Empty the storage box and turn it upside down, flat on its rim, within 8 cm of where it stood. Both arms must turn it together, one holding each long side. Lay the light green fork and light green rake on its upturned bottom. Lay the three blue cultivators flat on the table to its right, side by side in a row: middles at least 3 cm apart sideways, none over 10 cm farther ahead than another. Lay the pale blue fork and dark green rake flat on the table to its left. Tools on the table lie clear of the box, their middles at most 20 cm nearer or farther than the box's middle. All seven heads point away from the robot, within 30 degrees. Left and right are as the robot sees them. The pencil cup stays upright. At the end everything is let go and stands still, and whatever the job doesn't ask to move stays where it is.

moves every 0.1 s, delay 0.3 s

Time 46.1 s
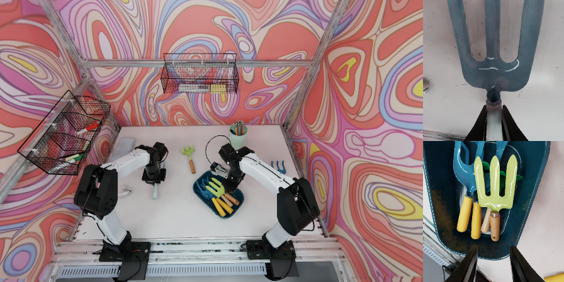C550 R525695344489599497558509581042 L434709356491600496600509502020

hold
hold
hold
hold
R499507501499500498494 L500504500
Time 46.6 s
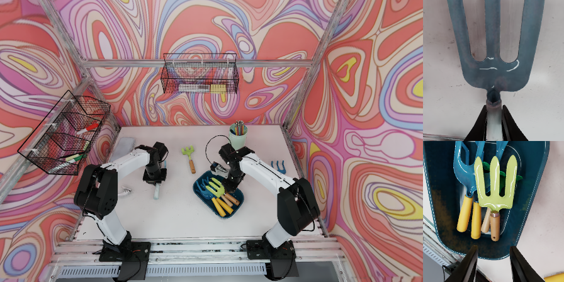C550 R525695344489599498558509581042 L436709357494600496600506501020

R498514501498499496494 L500509500
R497526502497498494500 L500516500
R497539502495499493500 L500521501499500501490
R499547501494499493500 L500524502
R499548501496500494500 L501525503
R499540502498500496500 L501519503
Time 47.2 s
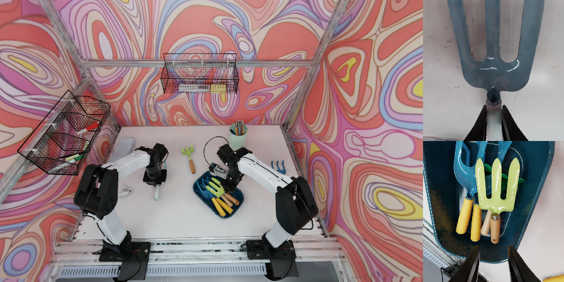C550 R524696345490599498556508582037 L436711356494600496600506501020

R498534502 L501514503
R499525503 L501508504
R500520502 L500505502
R500515501 L500504501
R501512500 L500504500
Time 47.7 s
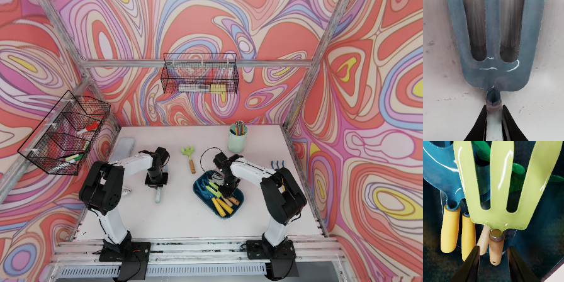C550 R523712344496600492555509583037 L436719356494600495600506501020

R502510499498501498500 L499504499
R504509498498501497500 L499504499
R504509497497501497500 L499503499499500501519
R504509497497501497500 L499502499500500501519
R504508497497501497500 L500501500500500500514
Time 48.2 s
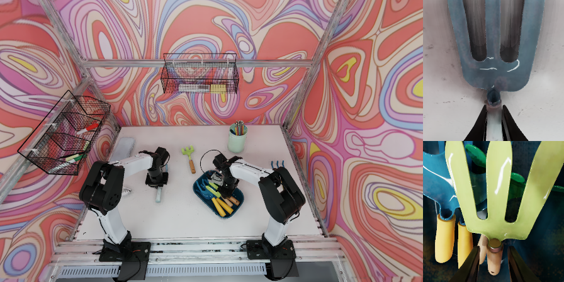C550 R522714345494600495555508583037 L436719357494600496600506501020

R503505498
R502502499
hold
L500495500
L500490500
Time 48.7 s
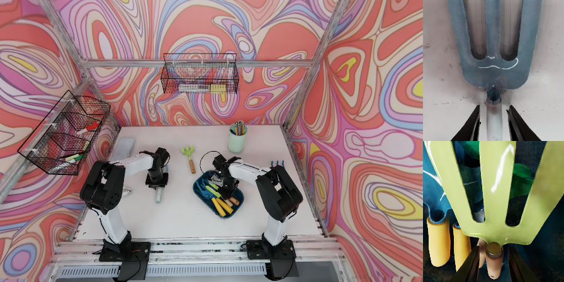C550 R523716344497600492556508582037 L436720356494600495600506501037

R501500499500500500473 L500481500
R501500499500500500473 L500471500
R501499500500500500485 L500463502
R502497501501500500488 L500458502
R501492500501500499488 L500460500
R500487500501499500488 L499466498
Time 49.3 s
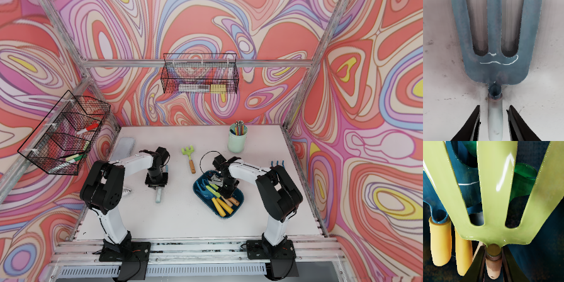C550 R523716344496600492557509582022 L436719356494600493600507501037

R499475498 L499476496
R497463497 L499482496
R495450497 L499485498
R495444497 L500486501
R497451497 L500486502
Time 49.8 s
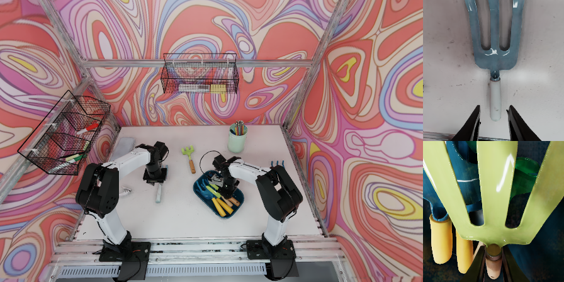C550 R523715343498600490557509582022 L436709356494600494600506501037

R499458495 L501486502503499499500
R501464494 L501487503503499499500
R500466495 L500491502
R499467497 L500497500
R499470498
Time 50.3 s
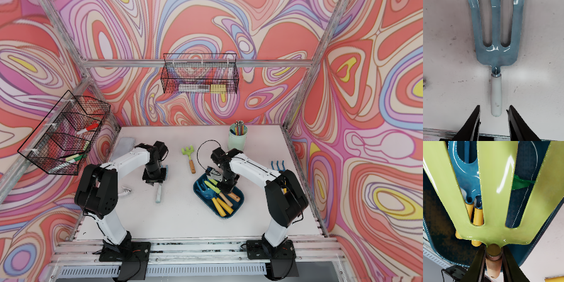C550 R522701343498600492556508582022 L436707356494600494600506501037

R499473499
R499475499
R499476500502500502490
R498476500503500502490
R498476500503500502490
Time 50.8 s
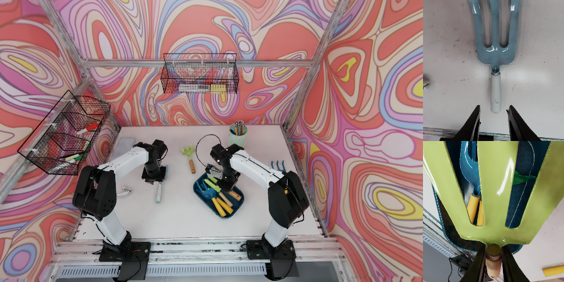C550 R522694342499599490556509582022 L436705356494600495600506501037

R498479500503500503490
R498482500503500503490
R498484500503500503490
R498485501503500503490
R498485501503500503490
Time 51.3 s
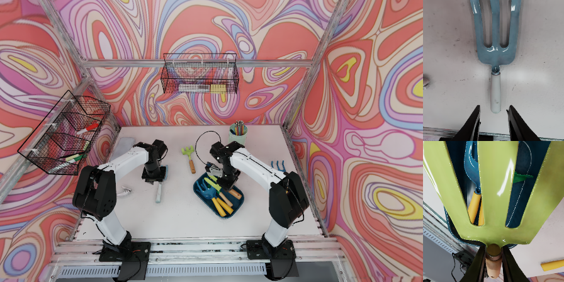C550 R522691342499599490557509582022 L436705356494600495600506502037

R497485501504500503490
R497486501503500503490
R498491500502500502490
R499497500
hold
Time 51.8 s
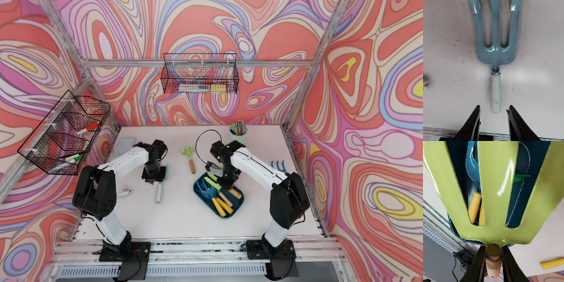C550 R522689342498600491557508582022 L436705356494600495600506502037

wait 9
R506500504499501500490
R513499508498503500490
R523499518497506500490
R530499526495508499490
R523500522496505499490
R518505524495505500490
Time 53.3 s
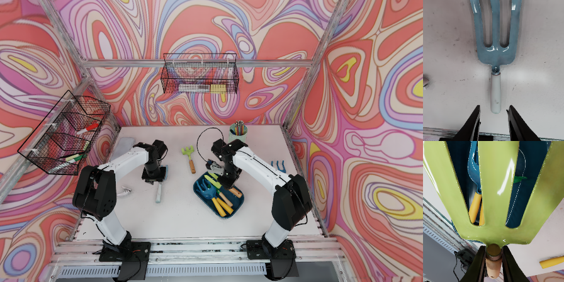C550 R523687343497600492558508581022 L436706356494600495600506502037

R516509526493506500490
R514510527494507500490
R511515531494509500490
R506519530493509500490
R501518530494508501490
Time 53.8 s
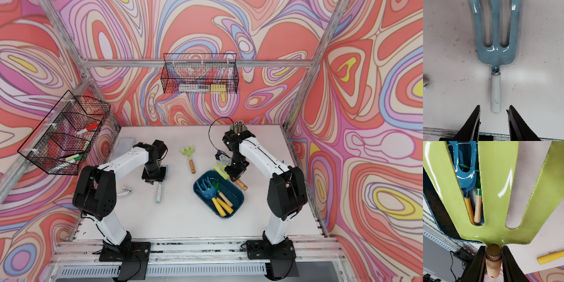C550 R530688353496599488567512573022 L436706356494600495600506502037

R497522529494509501490
R494524527494510501490
R493522526494510501490
R490526524494510501490
R487529522494509500490
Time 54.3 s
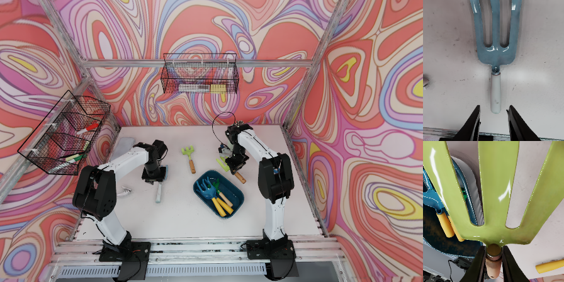C550 R532696367494598481576516563022 L436706356494600495600506502037

R489525516495508500490
R490529513496507500490
R491532510497506500490
R492532509498504501490
R494532507
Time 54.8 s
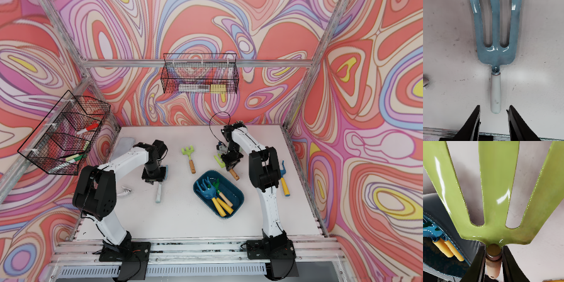C550 R528707377492597477582520554022 L436706356494600495600506502037

R496525505
R498519502
R499515499
R500513497
R501511496
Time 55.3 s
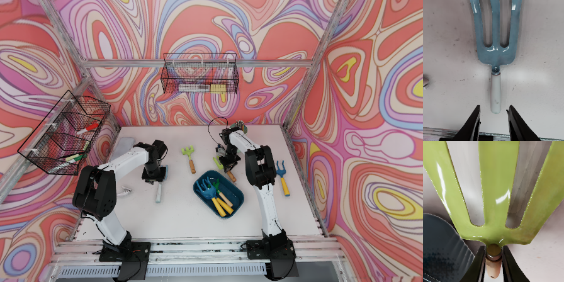C550 R526716379490597476584521551022 L436706356494600495600506502037

R501510495
R501510495497500499490
R501509495
R501506497498500500516
R500502499499500500516
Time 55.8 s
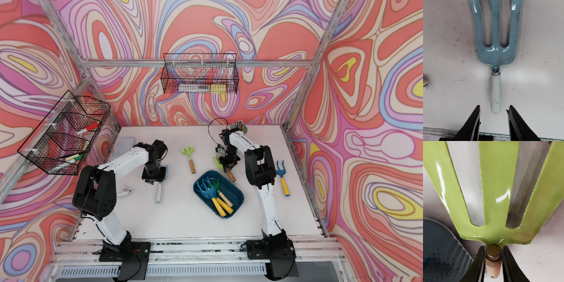C550 R525718380490597477584521551022 L436706356494600495600506502037

R500499500500500500513
hold
hold
hold
R500493500
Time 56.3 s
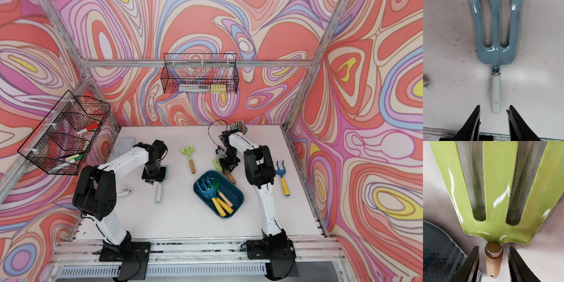C550 R525720379490596475584522550037 L436706356494600495600506502037

R500486500
R500472500501500500500
R500459501502500501500
R499449497504500501500
R498441493506500501500
R493441482508499499500
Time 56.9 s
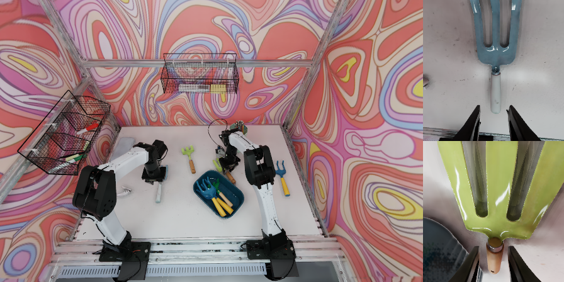C550 R525718379491596474584522550037 L436706356494600495600506502037

R488443475510499497500
R485456466510499495500
R485470460508500492500
R490482467507501492500
R490487473510502493494
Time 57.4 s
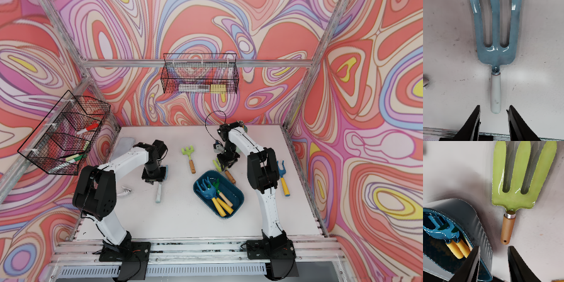C550 R522702374491597480583519552037 L436706356494600495600506502037

R489487474512503494494
R489486477513503495500
R485485477514503497500
R485487477514504497500
R488490478514504497500
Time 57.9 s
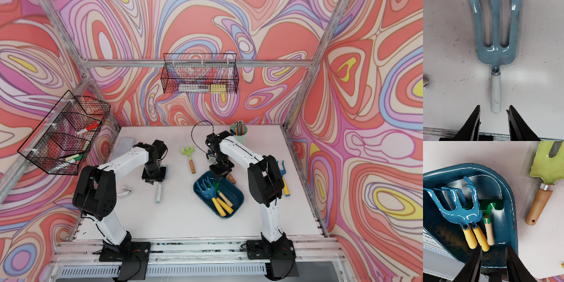C550 R515698356501598482583509556032 L436706356494600495600506502037

R488491482513504498500
R491492487513504500500
R493492492512504500500
R494492495511504501500
R494491498511503501500
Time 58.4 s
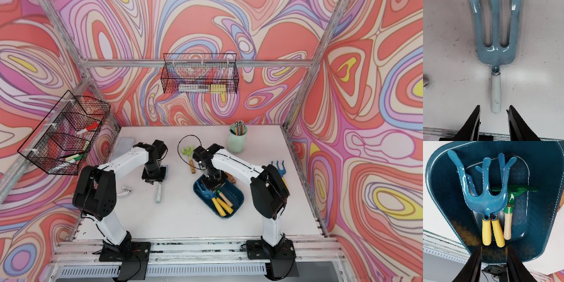C550 R508697343506599491582500557032 L436706356494600495600506502037

R497491502509503501500
R499491502509502501500
R499491502508502502500
R498492500508502502500
R497491500508501502500
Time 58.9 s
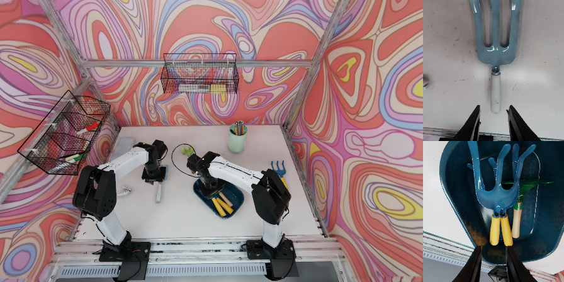C550 R505697338508600496583496555032 L436706356494600495600506502037

R497492500509501502500
R498491502508501502500
R500491505507501502500
R500490508507501502500
R501490508507501502500
